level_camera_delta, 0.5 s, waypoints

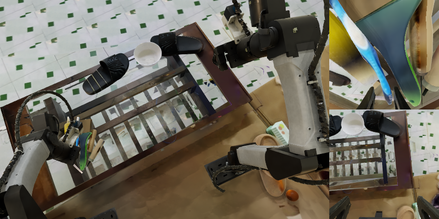R 188 543 373, -20 89 42, 92 1 40, 93. L -339 832 134, 1 100 3, 95 0 -32, 27. Camera 860, 0 94 35, 100 0 0

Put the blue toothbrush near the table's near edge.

L499500502501499500473
